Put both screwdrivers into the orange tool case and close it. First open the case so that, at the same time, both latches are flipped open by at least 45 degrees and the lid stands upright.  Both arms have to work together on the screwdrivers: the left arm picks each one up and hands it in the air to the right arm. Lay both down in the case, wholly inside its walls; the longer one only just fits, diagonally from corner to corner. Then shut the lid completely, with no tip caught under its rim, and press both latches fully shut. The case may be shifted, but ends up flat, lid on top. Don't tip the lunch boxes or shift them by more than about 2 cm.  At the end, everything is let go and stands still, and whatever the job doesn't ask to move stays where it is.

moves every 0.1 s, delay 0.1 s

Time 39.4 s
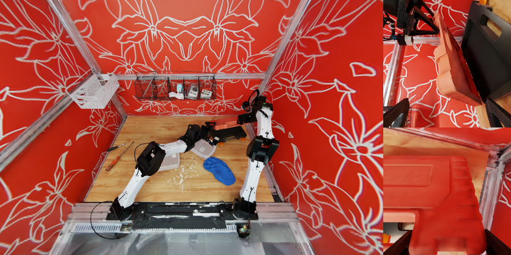C549 R591660402491587548597497524083 L540660389579510560491599495096

L511508508
L512518510497499503500
L513531510494499506500
L513539509493499507500
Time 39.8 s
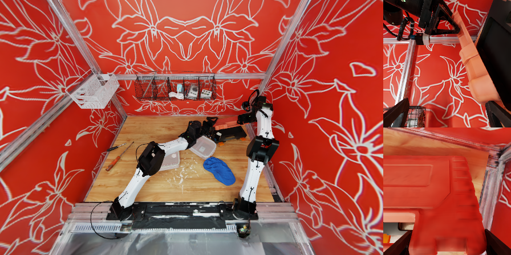C549 R592660402492587548597496523083 L543652393579504561495600499096

L513539508493500507500
R495500500 L513534506494500506500
R492502500 L513529504494500505500
R490503499499498502500 L512522502494501505500
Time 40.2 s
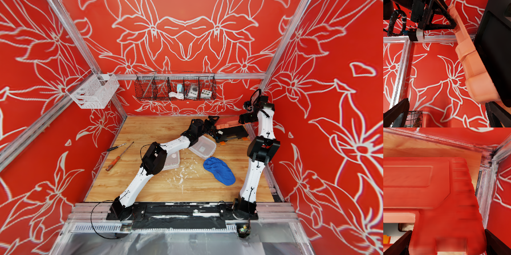C549 R595659403494586550598494521083 L545653396579507562493600498096

R489504497498497502500 L511514500495501504500
R488505497497497503500 L510514497495501503500
R488507496497497503500 L509515496497501502500
R488507496497497503500 L508516495
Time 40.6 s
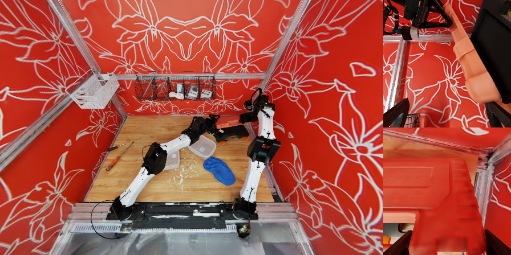C549 R595658403495586551598493520083 L546653397578511562490599495096

R489508496497497503500 L508516495
R489507496497497503500 L508516495
R490507497497497503500 L509516495
R490507497497497503500 L508515495
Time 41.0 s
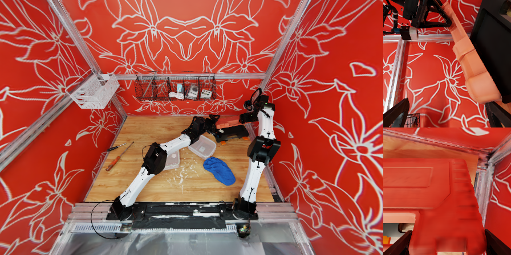C549 R595658403495586551598493520083 L546653397578511562490599495096

R490506497497498503500 L508514495
R491506497497498503500 L509512494498503500500
R491506497497498503500 L509512494498503500500
R491506497497498503500 L508511493498503500500
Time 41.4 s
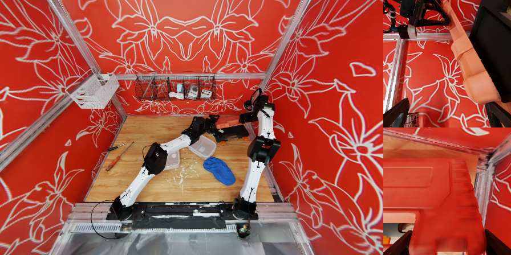C549 R595658403495586551598493520083 L546654398577511563490599495096

R491506497497498503500 L508511493498503500500
R491506497497498503500 L508511493498503500500
R490506497497498503500 L508511493498503500500
R491506497497498503500 L508511493498503500500
R490506497497498503500 L508511493498503500500
R491506497497498503500 L508511493498503500500
R491506497497498503500 L508511493498503500500
R490506497497498503500 L507511492498503500500
R491506497497498503500 L506511491498503500500
R491506497497498503500 L504511490498503500500
R491506497497498503500 L502511488498503500500
R490506497497498503500 L499511486498503501500
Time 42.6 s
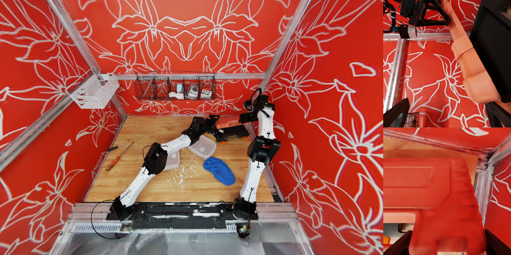C549 R595658403496586551598493520083 L546654398577509563491600496096

R490506497497498503500 L497511485497503502500
R491506497497498503500 L495509484496503503500
R493506496497498504500 L494505485496502503500
R495506496497499504500 L493503486496502502500
